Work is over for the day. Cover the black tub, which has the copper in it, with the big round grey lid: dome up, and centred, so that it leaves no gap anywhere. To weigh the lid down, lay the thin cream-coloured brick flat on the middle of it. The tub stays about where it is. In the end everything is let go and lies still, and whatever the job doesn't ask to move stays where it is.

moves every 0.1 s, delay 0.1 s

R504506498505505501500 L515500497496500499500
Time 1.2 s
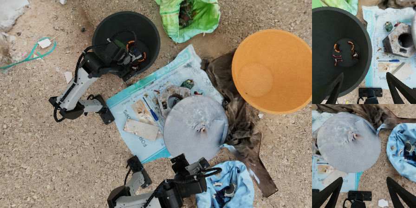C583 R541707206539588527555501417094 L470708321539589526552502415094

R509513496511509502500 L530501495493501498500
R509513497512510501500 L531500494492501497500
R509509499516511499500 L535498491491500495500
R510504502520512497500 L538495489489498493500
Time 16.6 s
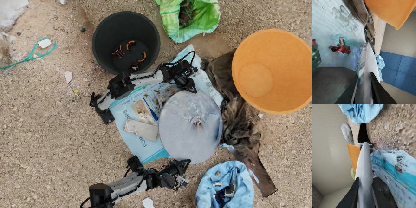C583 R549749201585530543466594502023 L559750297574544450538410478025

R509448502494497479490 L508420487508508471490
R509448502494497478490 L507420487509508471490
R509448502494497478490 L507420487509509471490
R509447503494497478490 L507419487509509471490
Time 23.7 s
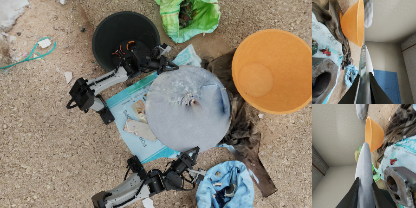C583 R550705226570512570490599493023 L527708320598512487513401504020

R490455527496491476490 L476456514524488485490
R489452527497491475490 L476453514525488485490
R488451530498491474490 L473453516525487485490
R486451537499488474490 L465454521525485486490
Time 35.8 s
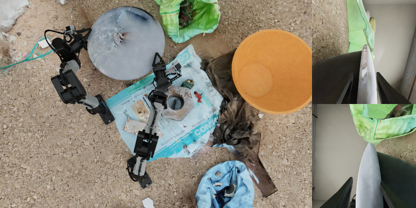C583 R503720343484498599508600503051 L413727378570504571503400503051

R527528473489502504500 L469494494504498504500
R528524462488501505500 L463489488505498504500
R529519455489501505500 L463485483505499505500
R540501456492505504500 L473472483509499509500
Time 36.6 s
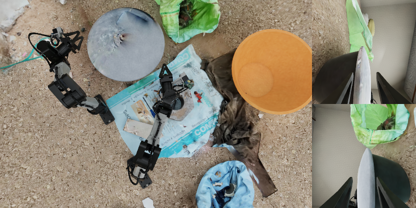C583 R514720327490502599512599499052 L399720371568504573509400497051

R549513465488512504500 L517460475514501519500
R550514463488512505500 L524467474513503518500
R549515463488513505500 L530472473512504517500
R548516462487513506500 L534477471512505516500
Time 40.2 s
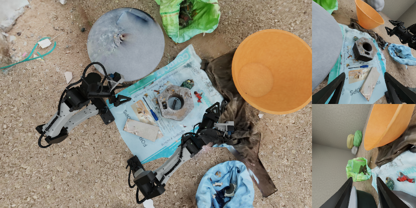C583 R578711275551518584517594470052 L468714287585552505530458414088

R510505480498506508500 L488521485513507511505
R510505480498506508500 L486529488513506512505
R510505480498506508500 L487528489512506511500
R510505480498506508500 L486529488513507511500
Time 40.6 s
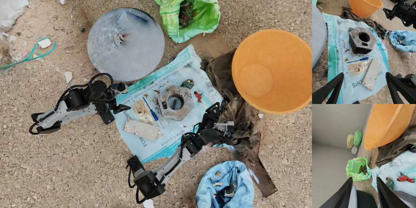C583 R578711274551518584517594470052 L466722277579561494519466408092

R509505483498505507500 L486529490513507511500
R505506490499504506500 L486526491512506509500
R501508496499502506500 L485528492511505509500
R500509498499501506500 L484528492511505509500
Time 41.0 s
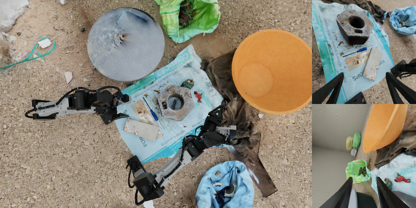C583 R581710270554519582514594469052 L464731270570571488509475404092

R500509498499501505500 L485526493510505508500
R500508499499501505500 L484527494510505508500
R500507499499501505500 L483528494510506507500
R500507498499501505500 L484527493509506507500
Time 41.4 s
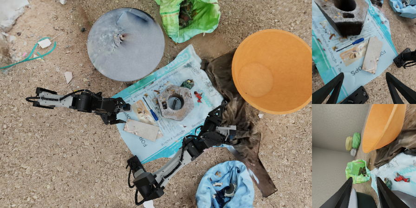C583 R580710270554520582514594468052 L460740263560578483499479402092

R500507498499501504500 L483528493510507507500
R500507499499501504500 L483528494510506506500
R500507498499501504500 L484528495510506506500
R500507498499501504500 L486531498512505506500
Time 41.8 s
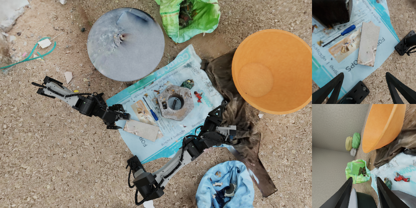C583 R580710270554520582513594468052 L454750255549584478484483403092

R500507499499501504500 L490531500512504505500
R500507499499501504500 L493529501512504503500
R500507499499501504500 L498521502510503500500
R500508499499501504500 L504514502507501496500
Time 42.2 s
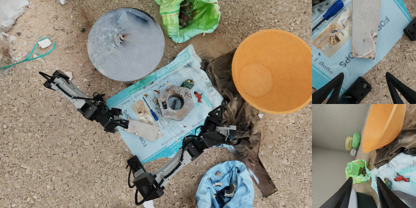C583 R581710270554520582513594468052 L447762252535592482475490404092

R500507499499501504500 L508510502506501495500
R500506499500501504500 L509509503506500494500
R500506499500501504500 L510507503505500494500
R500505499500501503500 L510505503505500494500
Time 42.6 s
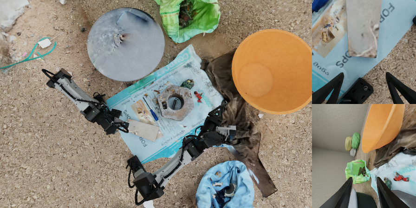C583 R581710270554521582512594468052 L445767251532594485472494404092

R500505499500501503500 L510504504505500494500
R499506499500500503500 L509504503505501494500
R499506499500500503500 L509504503505501494500
R499505499500500503500 L509502504504501494500
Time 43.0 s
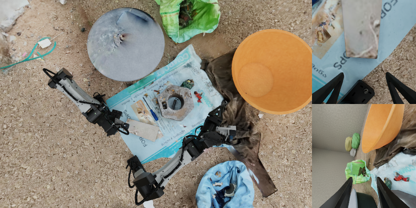C583 R581710270554521581512594468052 L445770251530594486470496405092

R499505499500500503500 L510499504503500494500
R499505499500500503500 L510497505503499493500
R499506499500500503500 L509497505503499493500
R499506499500500503500 L509497506503499494500
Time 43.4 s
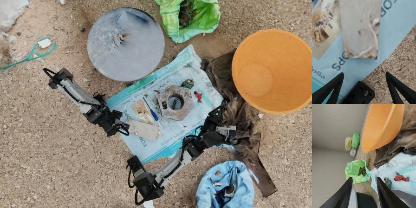C583 R581710270554521581512594468052 L445771250530594486470496405092

R499505499 L509497506503499494500
R499505499 L509497506503499494500
R499505499 L509497505503500494500
R499506500 L509497505503500494500
R499505499 L508497506503500494500
R499505499 L508497506504500494500
R499505499 L508497506504500494500
R499505499 L508496506503499494500
R499505500 L509496506503499494500
R499505499 L511500506504499492500
R499505500 L514503506504499490500
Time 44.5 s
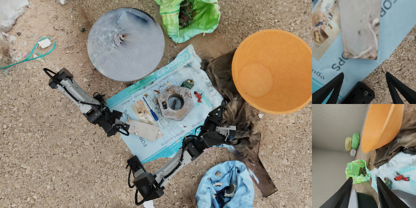C583 R581711270554521581511594468052 L445771250531594486469496405093

R499505499 L514507507504499490500
R499505500 L514507507504499489500
R499505500 L515506505503500489500
R499505499 L515504503502501488500
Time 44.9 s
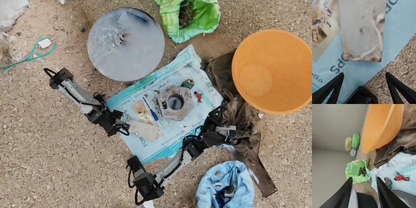C583 R581711270554521581511594468052 L446776251533594489469499405093

R499505499 L523499498501502489500
R499505500 L531496494501503489500
R500505499 L536494492501503490500
R499505499 L537494492501502491500
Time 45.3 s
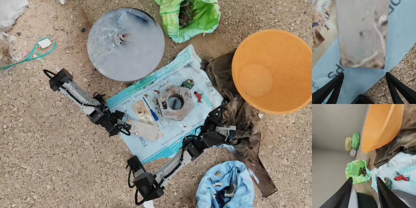C583 R581711270554521581511594468052 L449778251535593489469500405093

R499505500 L538491490500502491500
R499505500 L540487487499503490500
R499505500 L543485485497503486500
R499505499 L545485485497502484500
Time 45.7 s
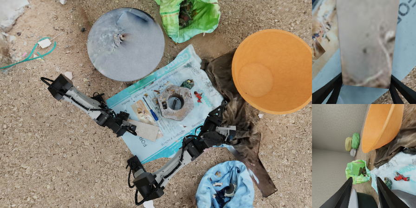C583 R581711270554521581511594468052 L458780249536593491471502404093

R500505499 L543486487497502483500
R500505499 L543487489497502483500
R499505500 L543487491498501483500
R499505500 L542487491498501483500
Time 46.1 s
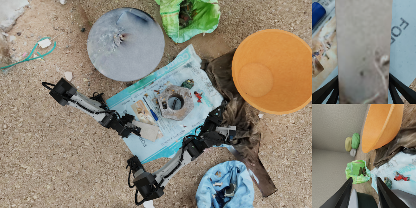C583 R581711270554521581511594468052 L467780245544589487470500404093

R499505500 L534488493499501485500
R499505499 L530489495500501487500
R500504499 L528490496500501488500
R499505500 L527491497500501488500
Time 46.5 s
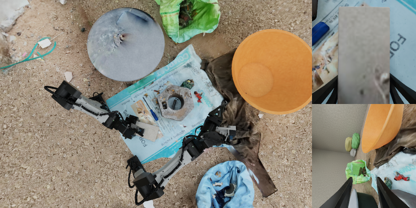C583 R581711270554521581511594468052 L473780243551585485471501404093

R499504500 L523491498501501490500
R500504500 L520492499501501491500
R500504500 L518493499502501492500
R499504500 L517493500502501493500
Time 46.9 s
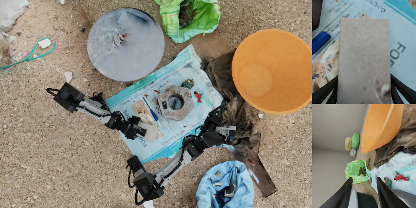C583 R581711270554521581511594468052 L477780242555582484471501404093

R500504500 L516495501502501494500
R500504500 L515498502503501495500
R500504500 L513498503504500496500
R500504500 L509498504504501497460
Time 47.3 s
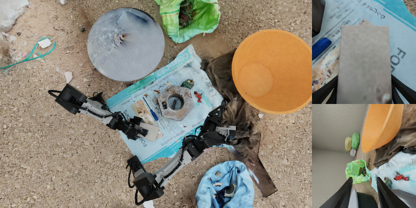C583 R581711270554521581511594468052 L480780241557580484471501404093

R500504500 L506498505504501498460
R499504500 L505498505504501498460
R500504500 L505498505504501498460
R500503499 L505498505504501498460
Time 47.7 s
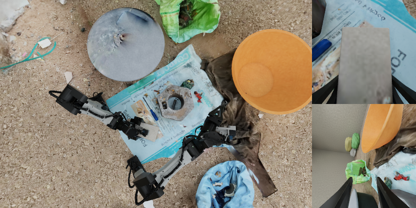C583 R581711270554521581510594468052 L481780241558580484472501404092

R500504499 L505498505504501498490
R500503500 L505498505504501498490
R500503500 L505498505504501498490
R500503500 L505498505504501498490
R500503500 L505498505504501498490
R500503500 L505498505504501498490
R500503500 L505498505504501498490
R500503500 L505498505504501498490
R500503500 L505498505504501498490
R500503500 L505498505504501498490
R500503500 L505498505504501498490
R500503500 L505498505504501498490
R500503500 L505498505504501498490
R500503500 L503478503504502498490
R500502500 L501459501504504498490
R500502500 L496438500504503498490
R500503500 L496420497503502495490
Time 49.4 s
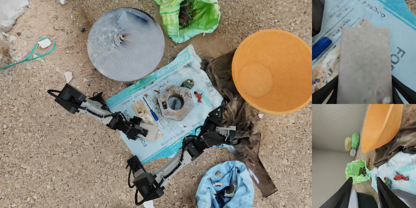C583 R581711270554522581510594468052 L478779242553584485471501404092

R500503500 L507425494500500490490
R500503500 L516413496497495484490
R500502500 L524426498495493482490
R500502500 L521415504496490481490
